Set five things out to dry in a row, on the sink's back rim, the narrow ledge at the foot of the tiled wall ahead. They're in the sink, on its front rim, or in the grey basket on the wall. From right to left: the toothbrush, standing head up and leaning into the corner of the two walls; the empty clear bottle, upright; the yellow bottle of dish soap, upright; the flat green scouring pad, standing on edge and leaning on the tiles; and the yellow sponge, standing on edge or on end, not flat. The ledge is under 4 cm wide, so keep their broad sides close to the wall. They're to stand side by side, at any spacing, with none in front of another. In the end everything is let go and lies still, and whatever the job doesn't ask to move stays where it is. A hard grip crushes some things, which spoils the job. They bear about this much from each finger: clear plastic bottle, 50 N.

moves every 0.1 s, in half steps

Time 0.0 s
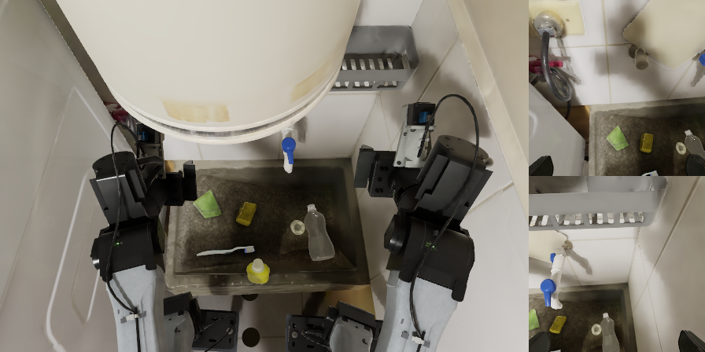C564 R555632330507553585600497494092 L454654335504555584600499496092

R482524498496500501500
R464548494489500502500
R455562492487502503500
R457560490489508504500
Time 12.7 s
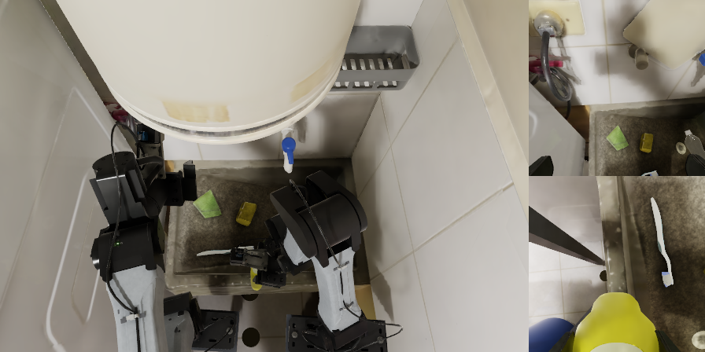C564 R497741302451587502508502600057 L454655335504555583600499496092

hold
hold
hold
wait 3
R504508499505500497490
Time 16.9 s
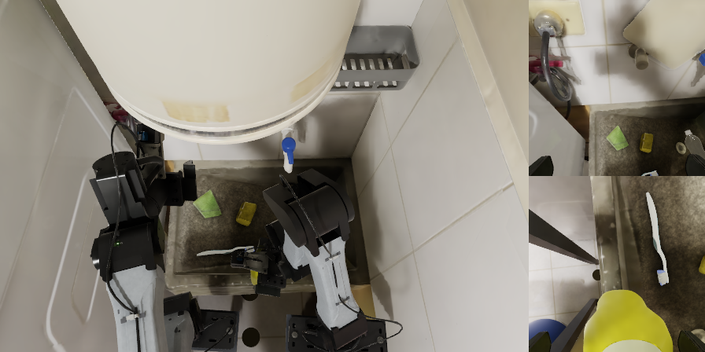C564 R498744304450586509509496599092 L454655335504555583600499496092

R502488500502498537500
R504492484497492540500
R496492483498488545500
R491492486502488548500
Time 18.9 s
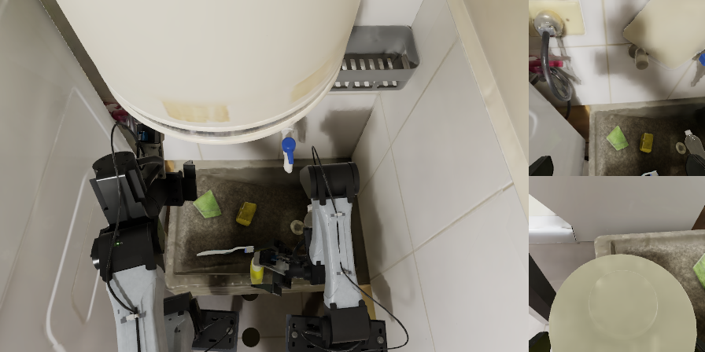C564 R495746304410542508508498600092 L454655335504555583600499496092

hold
hold
hold
R500502498500500500492
R500502498500500500492
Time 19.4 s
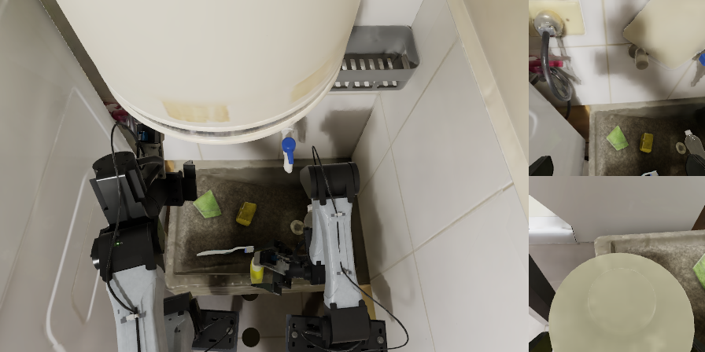C564 R495746304409542508508498600087 L454655335504555583600499496092

R500500498500500500484
R500500500502500500484
R500498502502500500484
R500500500500500500484
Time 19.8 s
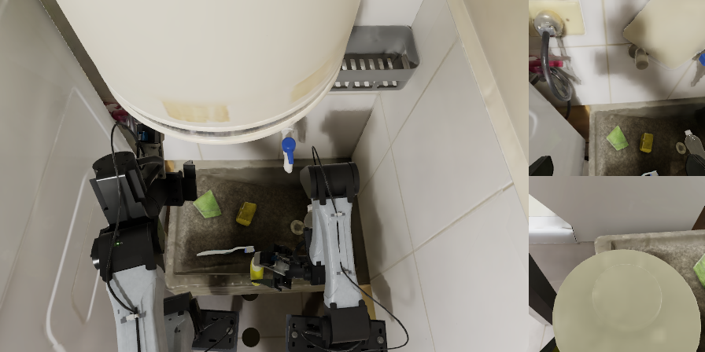C564 R495746304409542508508498600064 L454655335504555583600499496092

R500498500500500500484
R500498500500500500484
R500498500500500500484
R500500500500500500492
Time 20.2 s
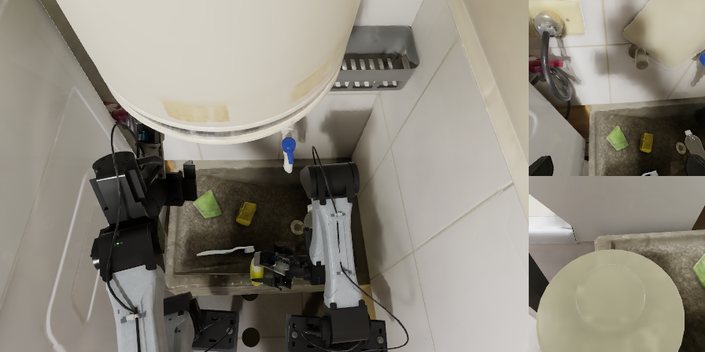C564 R495746304409542508508498600060 L454655335504555583600499496092

R500500500500500500492
R500472500500500500492
R500444500
R502428529498514498490
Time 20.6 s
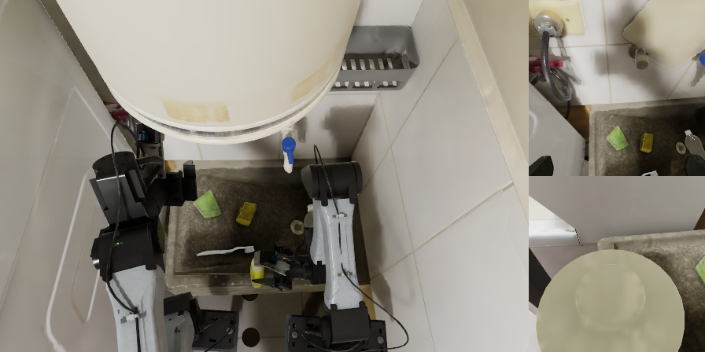C564 R496742304410542508508499600060 L454655335504555583600499496092

R502430564501528496490
R501456584495538495490
R503478587485542495490
R502490574483540494490
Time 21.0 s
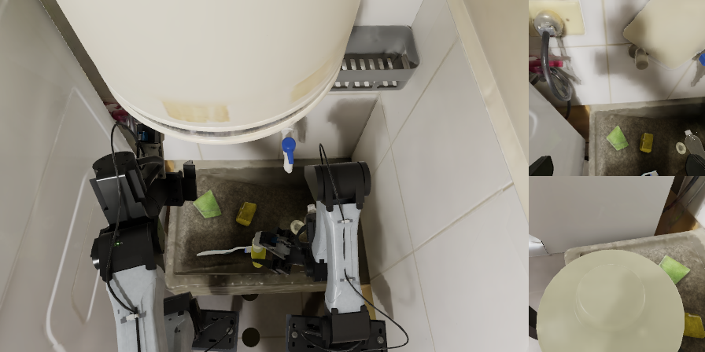C564 R497735316413544524525496597060 L454655335504555583600499496092

R497492585487540495490
R495492597493540496490
R493490593495538497490
R495490597497542497490
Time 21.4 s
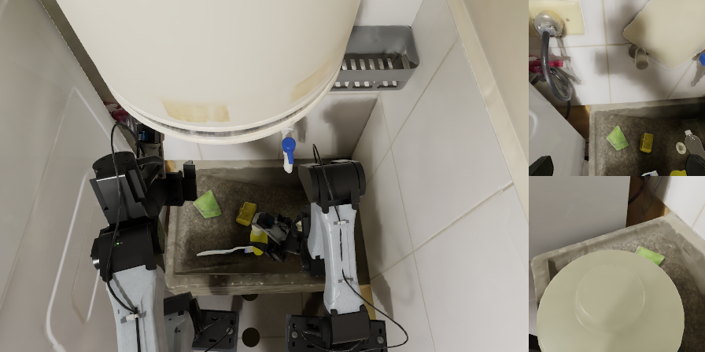C564 R497736326419547535539500592060 L454655335504555583600499496092

R492488601498544498490
R493486593502540500490
R495488597502542500490
R494490601502546500490
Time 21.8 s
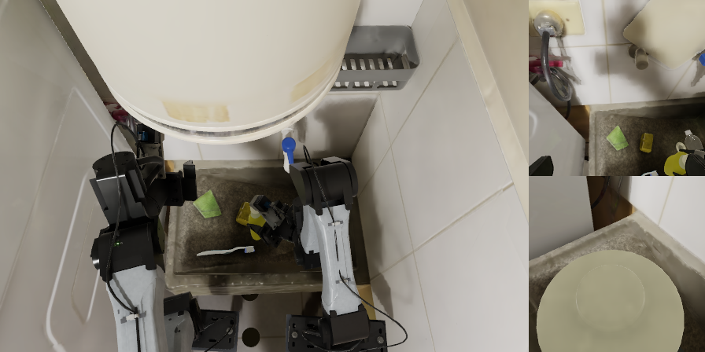C564 R495736339428549550557499582060 L454655335504555583600499496092

R493492585502540500490
R497494585502544500490
R500496592502550502490
R498496580503542503490
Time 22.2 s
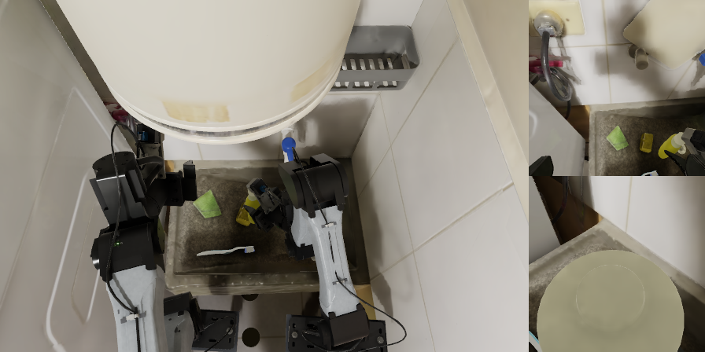C564 R494736352438548563570498571060 L454655335504555583600499496092

R500502580502546502490
R504508583500550502490
R502506599503556503490
R505500604507560504490
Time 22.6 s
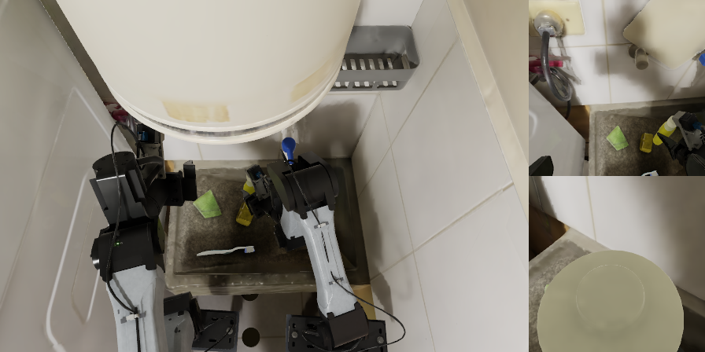C564 R493738363452548573583498556060 L454655335504555583600499496092

R512500603507564506490
R516500602507564506490
R517496598509564506490
R517492590511558507490
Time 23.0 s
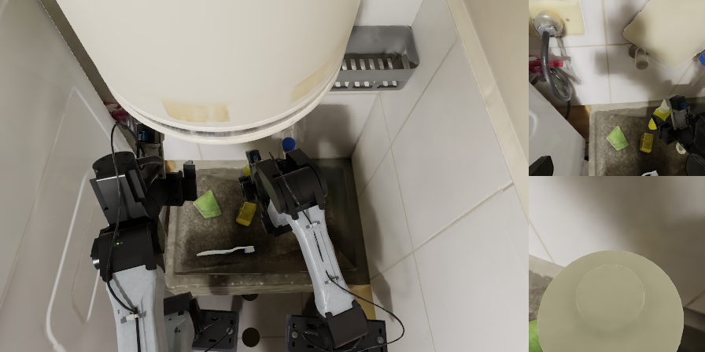C564 R493741378472547584594498533060 L454655335504555583600499496092

R514488573511550507490
R515490561511542505490
R511490552509536504490
R508490545509532504490
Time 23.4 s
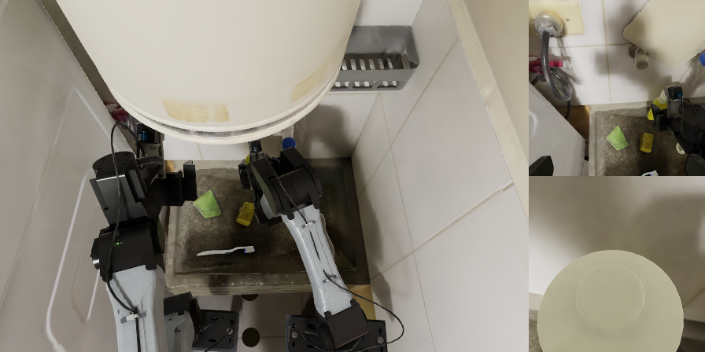C564 R495742386486546588599498517060 L454655335504555583600499496092

R503486540509528504490
R500484535509524504490
R499484531509522504490
R499486531509520504490
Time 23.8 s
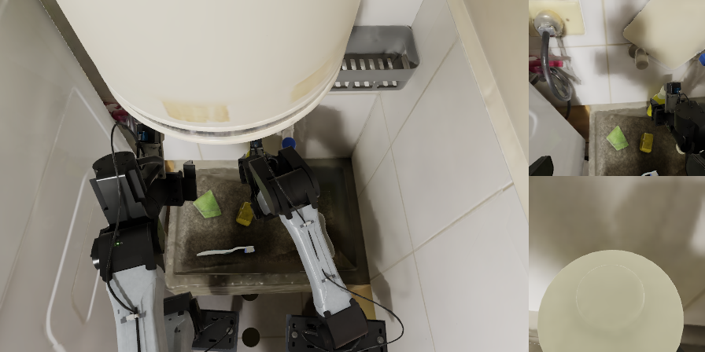C564 R496742390493545589600498509060 L454655335504555583600499496092

R500486529507520504490
R498486526508518502490
R497482522510514502490
R494482517510512502490
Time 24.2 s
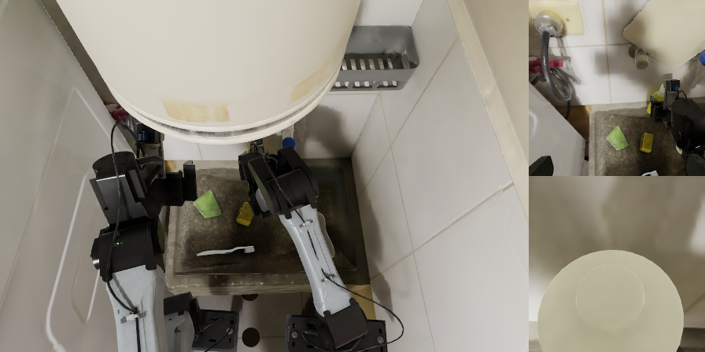C564 R497743392496545589600498505060 L454655335504555583600499496092

R495484513508510502490
R495484513508510502490
R493482513508510502490
R493482513507510504490
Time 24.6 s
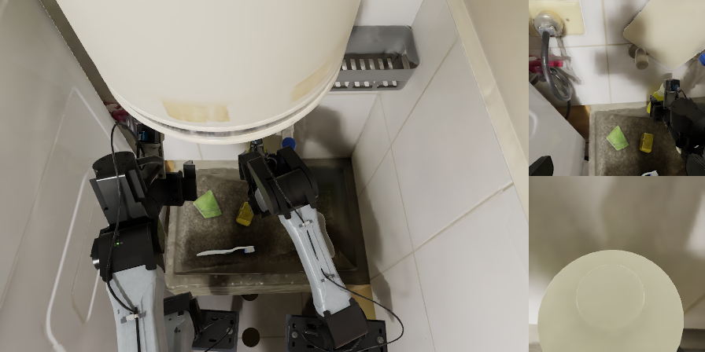C564 R496742393497544590600498504060 L454655335504555583600499496092

R496484509507508504490
R499490506504506501490
R503496503
R502496502
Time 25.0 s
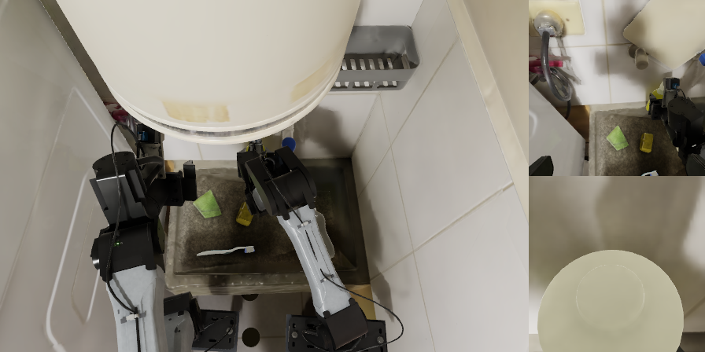C564 R496741393500542591600499501060 L454655335504555583600499496092

hold
hold
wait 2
R495504511
R494508519502498500490
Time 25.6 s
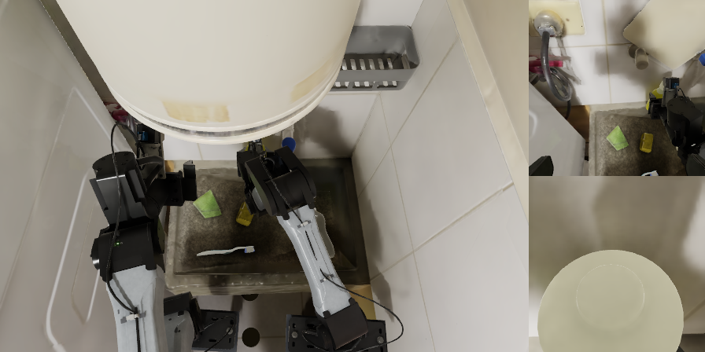C564 R496741394500542591600499500060 L454655335504555583600499496092

R494510519
R499516512
R500518510498496500490
R502518511
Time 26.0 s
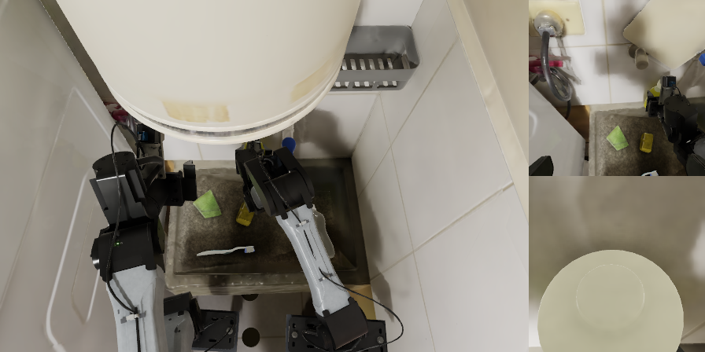C564 R494743397500540592600500500060 L454655335504555583600499496092

R500518508
R499520504
R501516506
R501512506
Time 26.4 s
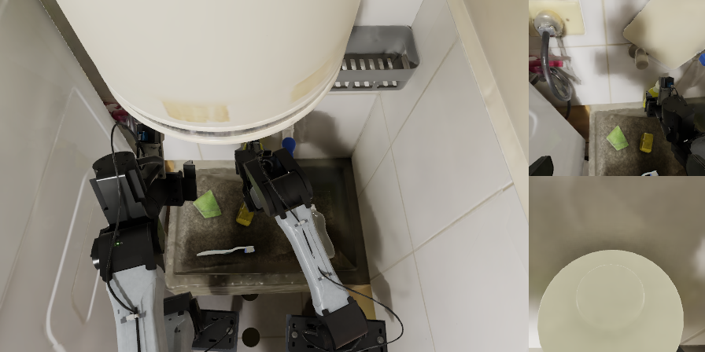C564 R494745398499540592600500501060 L454655335504555583600499496092

R503506507
R503504505
R503506503
R503506503
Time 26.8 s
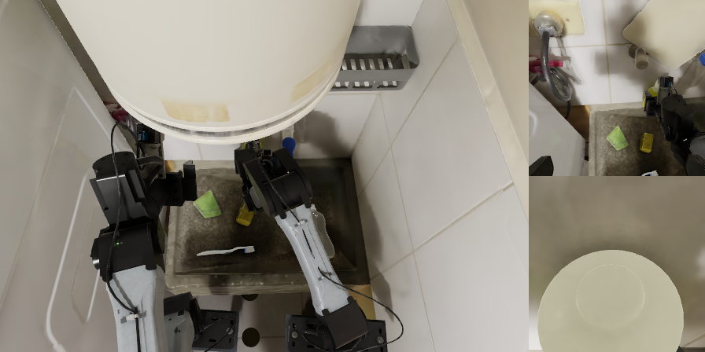C564 R493745398499540592600500501060 L454655335504555583600499496092

R505506503
R506504501
R508504502
R506504501
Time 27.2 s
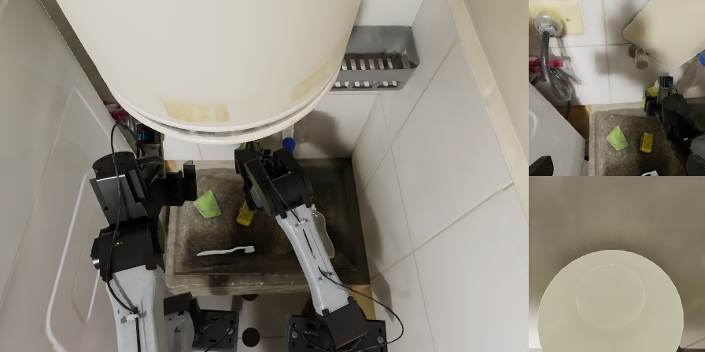C564 R493745398497541591600501502060 L454655335504555583600499496092

R504504501
R504502499
R504504499
R502502498
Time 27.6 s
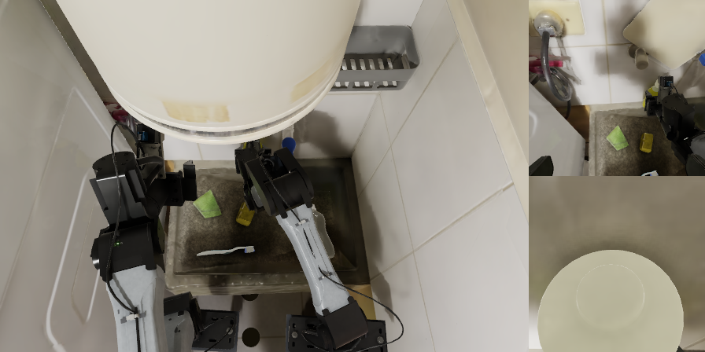C564 R494745399497541591600500503060 L454655335504555583600499496092

R502502498
R502502498
R502502498
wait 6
R501502496500500500522
R501500496500500500522
R499500494500500500514
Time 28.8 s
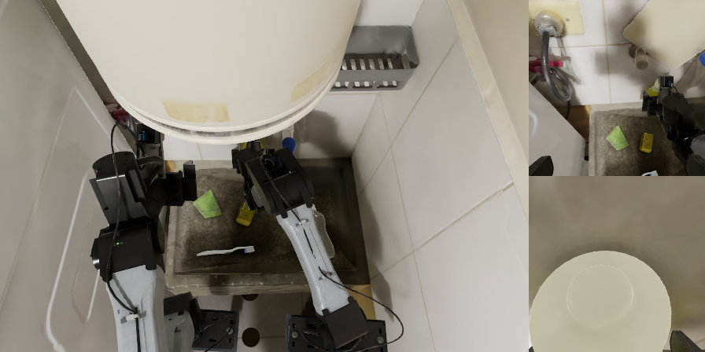C564 R494745399498541591600500503080 L454655335504555583600499496092

R498500489
R493494478500494500500
R489490467500492500500
R486490470498492500500
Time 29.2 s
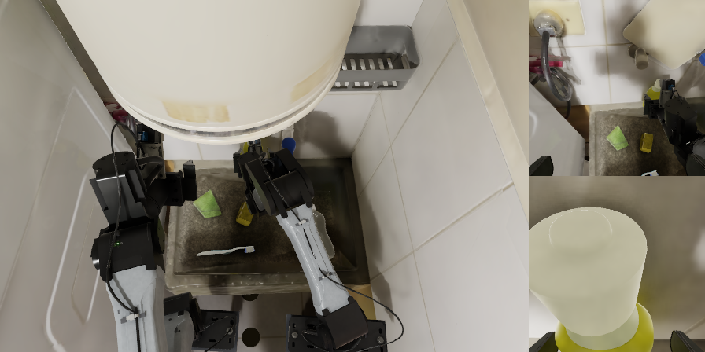C564 R495747395498542591600499503081 L454655335504555583600499496092

R481474477502492500500
R477460483503492503500
R479456485505494503500
R474448490507494506500
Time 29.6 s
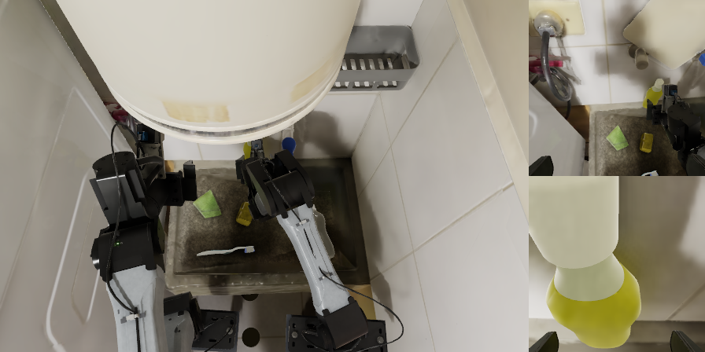C564 R497748391498544590600498503081 L454655335504555583600499496092

R471446491509494506500
R472448490507494506500
R472452488507494506500
R473454492507496506500
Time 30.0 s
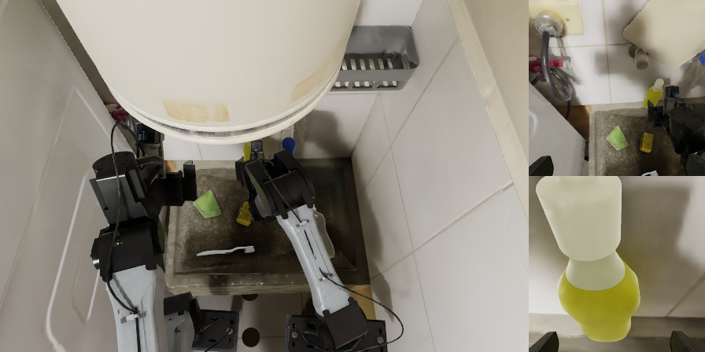C564 R497747389497544590600498504081 L454655335504555583600499496092

R474456496507496506500
R475458501507496506500
R477456503507496506500
R476456505507496506500
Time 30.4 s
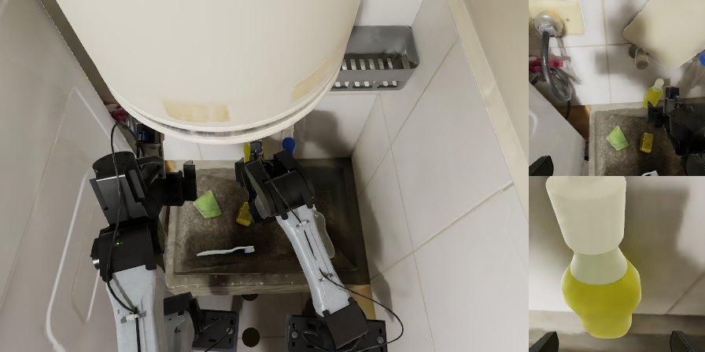C564 R497746388497544590600498504081 L454655335504555583600499496092

R476456505507496506500
R476464505507496506500
R485482501
R495500497
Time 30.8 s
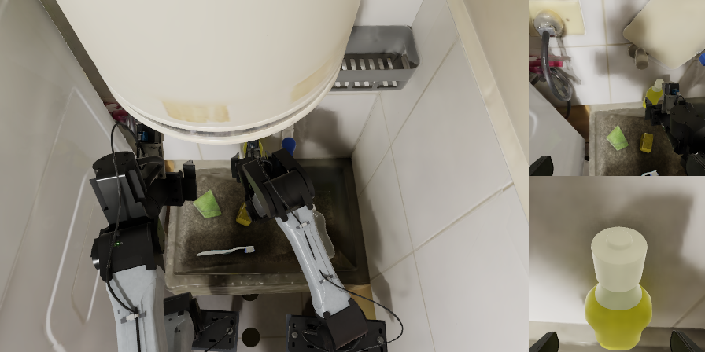C564 R494741389495541591600499506081 L454655335504555583600499496092

R501506496
R500504498
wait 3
R487516475488496497508
R476530450479494495508
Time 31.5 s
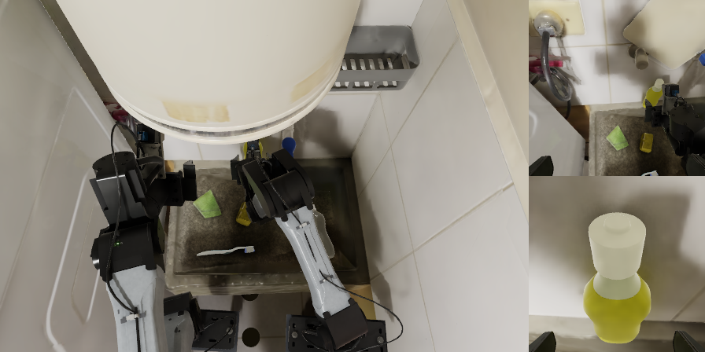C564 R494743387495545589600498506086 L454655335504555583600499496092

R470530444477492495500
R453524455474486496500
R448526466468484497500
R442524475467480499500
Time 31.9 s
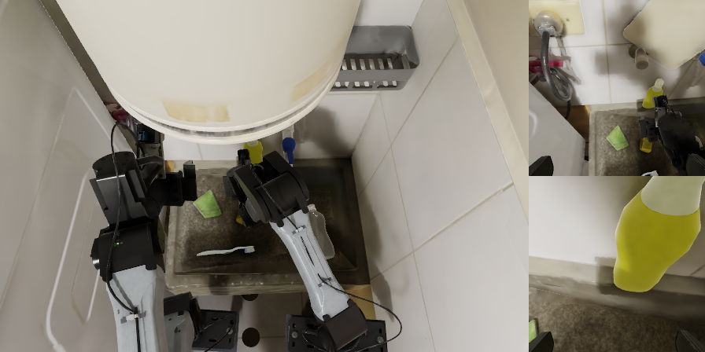C564 R488751376492563577599495515088 L454655335504555583600499496092

R431518487469478501500
R430512501470476504500
R430508509472476506500
R439508515472476508500
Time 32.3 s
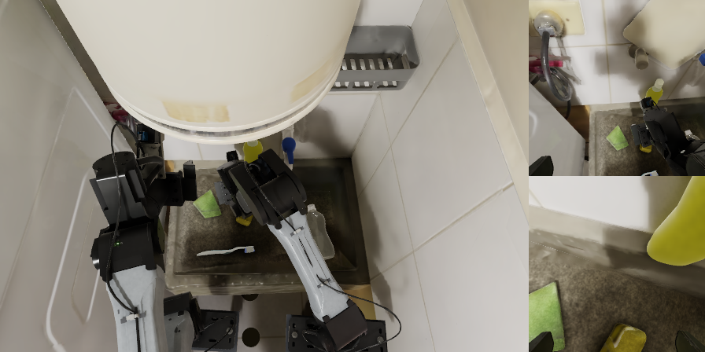C564 R481757372486579559597497526088 L454655335504555583600499496092

R446512514470474508500
R451522507468472505500
R455534500464468504500
R459552489463468500500
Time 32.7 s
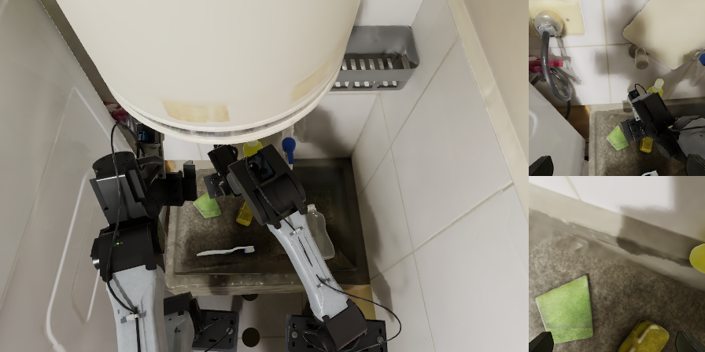C564 R472757373479589541593505537088 L454655335504555583600499496092

R464566476459468499500
R464566469462470498500
R461558471469472499500
R463548475475476501500
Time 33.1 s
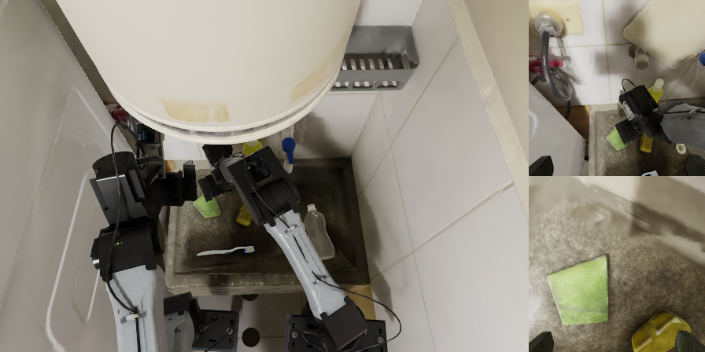C564 R468763370477595519588512545088 L454655335504555583600499496092

R476540480485482503500
R479538477487482501500
R481540473486484499500
R483542474484484498500
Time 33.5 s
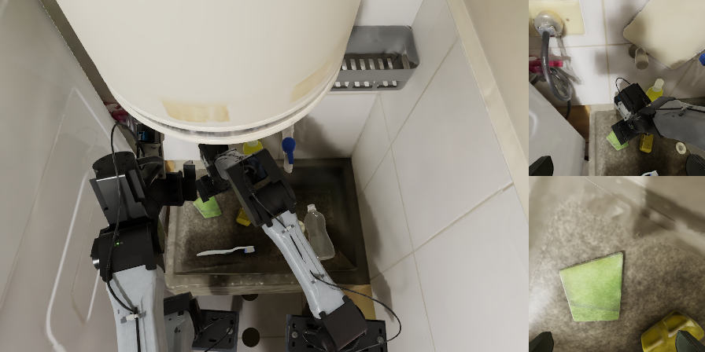C564 R464764368476596511586516549088 L454655335504555583600499496092

R483542474486484499500
R485540474486486499500
R487538475488486499500
R485538476488486499500
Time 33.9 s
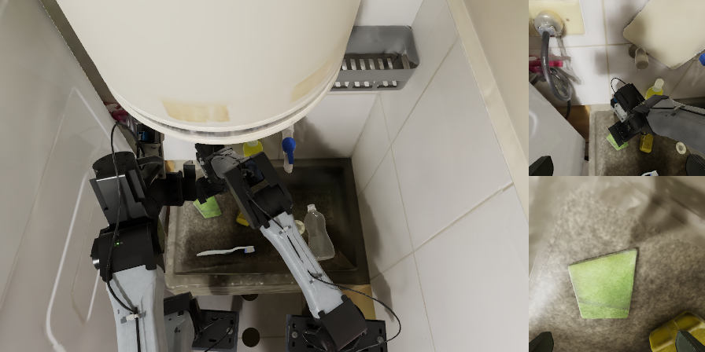C564 R462765366476597505584518551088 L454655335504555583600499496092

R489538477490488500500
R494536482492490500500
R500534482494490499500
R502532484496492499500
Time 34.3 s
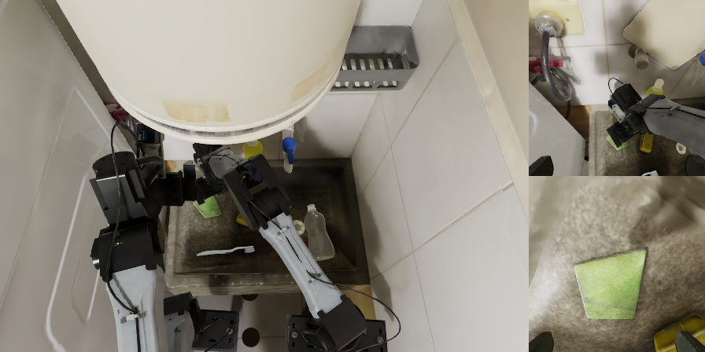C564 R461766365476597503583519553088 L454655335504555583600499496092

R504532484496492499500
R504532484494494499500
R503528486496494499500
R502518490
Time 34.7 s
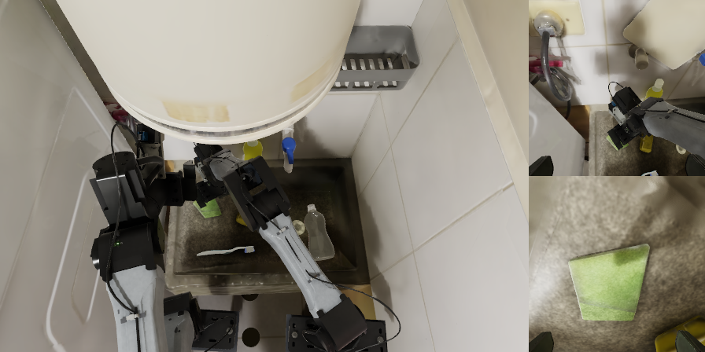C564 R461770364476597500582520554088 L454655335504555583600499496092

R499504496
hold
hold
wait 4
R492520500
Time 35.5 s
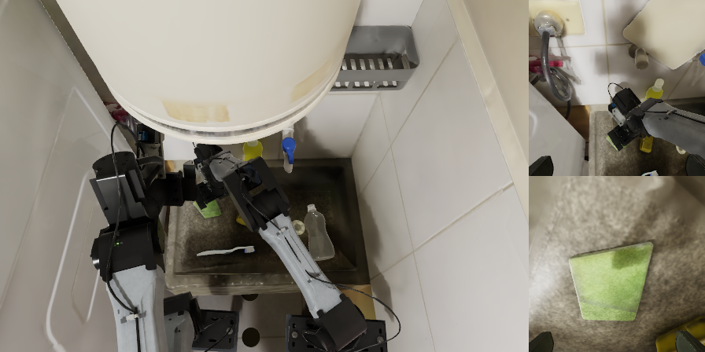C564 R461770363476597499581520555088 L454655335504555583600499496092

R484538496
R486546491
R493550486
R495542493
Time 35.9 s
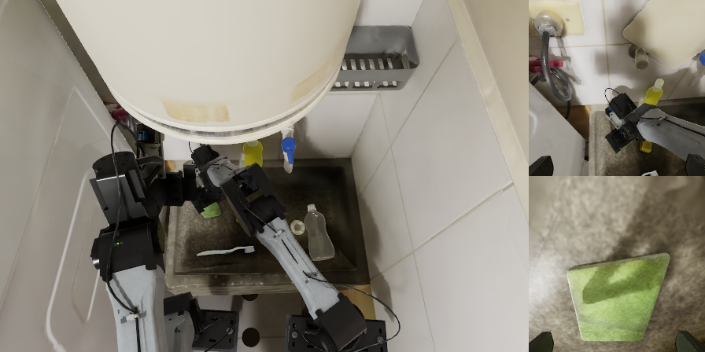C564 R458777362476597500580520557088 L454655335504555583600499496092

R496532501
R498526502500504498500
R498524498
R499524494
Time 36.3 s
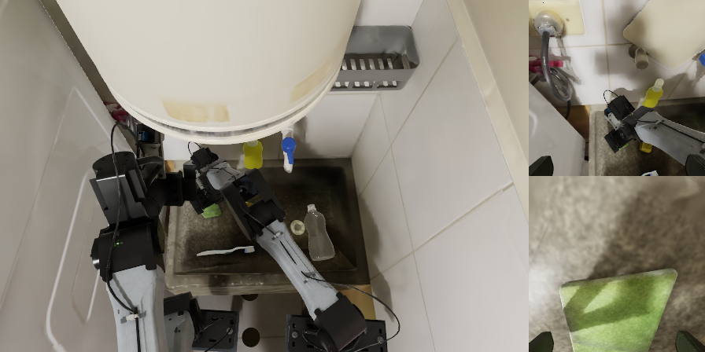C564 R457780363475597501579520557088 L454655335504555583600499496092

R501524494
R503524497497504497500
R505522497497504497500
R505516497
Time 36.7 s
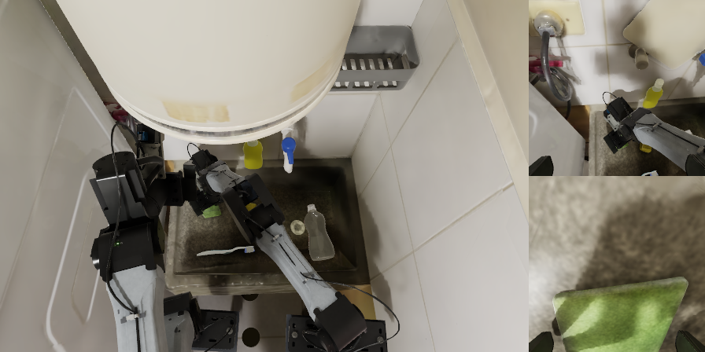C564 R456783363475597500579520558088 L454655335504555583600499496092

R505512497
R505506497
R505506497
R505506495
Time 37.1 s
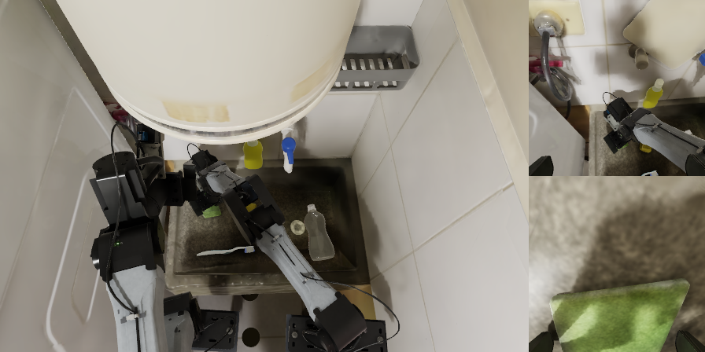C564 R456783363475597500579520558088 L454655335504555583600499496092

R505506497
R505506497
R505506497
R502504498
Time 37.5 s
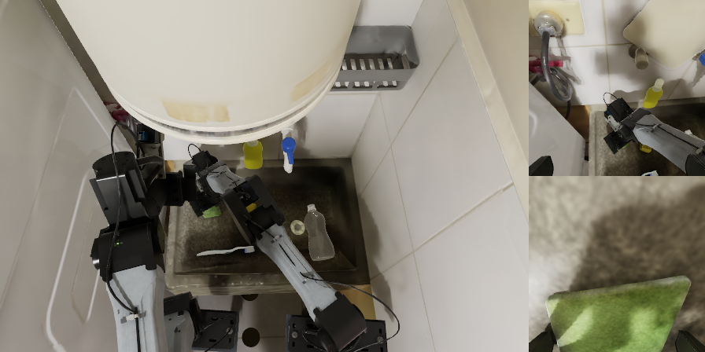C564 R457784362476597499580520556088 L454655335504555583600499496092

hold
hold
R502500500502500498495
R502500500502500498495
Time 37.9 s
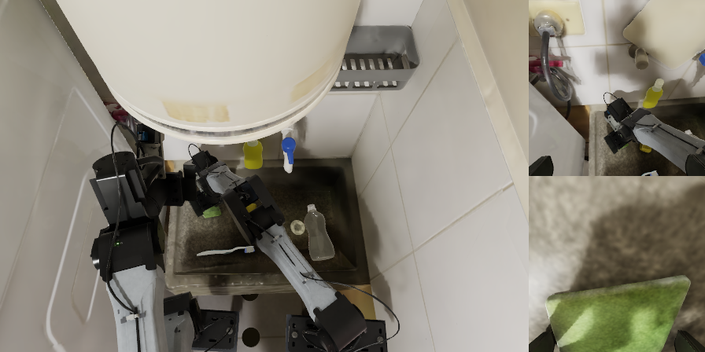C564 R457784362476597499580521556087 L454655335504555583600499496092

R502502498500500498492
R503502497500500498492
R502500498500500498492
R505502497500500500492
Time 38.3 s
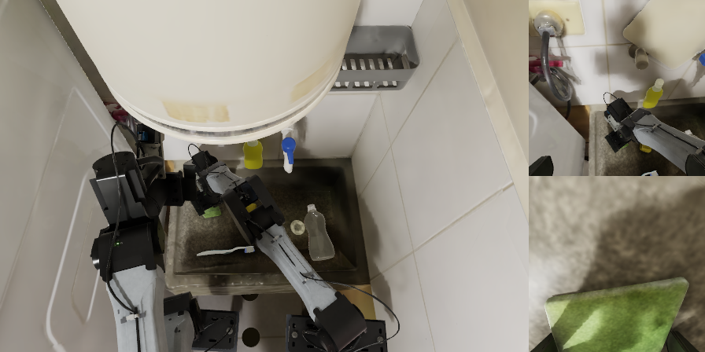C564 R456784363476597500580520556074 L454655335504555583600499496092

R503500497500500500492
R503502497498500500492
R503500497498500498492
R503500497498500500492
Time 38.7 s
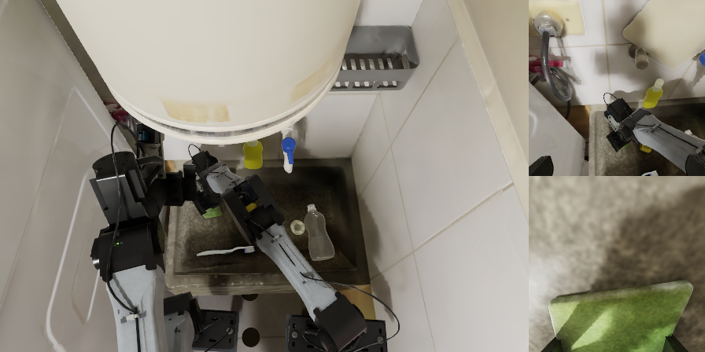C564 R457784363476597501580520556065 L454655335504555583600499496092

R502500498500500500492
R502500498498500500495
R502500498498500500495
R500472500500500500506
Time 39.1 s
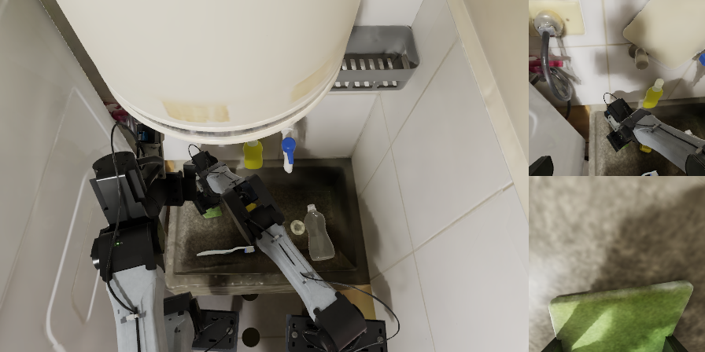C564 R457784362476597500580520556064 L454655335504555583600499496092

R500446502
R494432517513506495500
R474416550532510495500
R463410574546514494500
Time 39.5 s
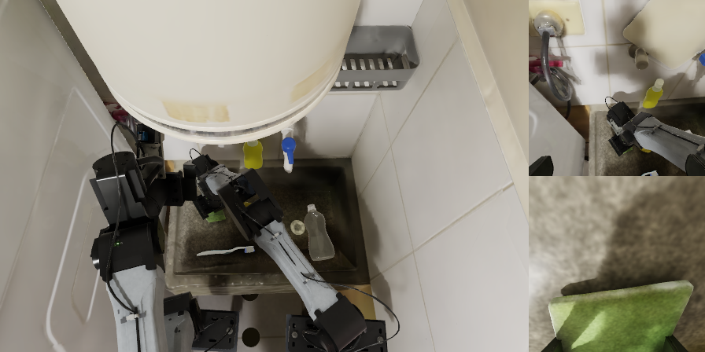C564 R460783359481598500582516555064 L454655335504555583600499496092

R461412581553518493500
R471424582553520493500
R483436576551522493500
R492444572552522495500
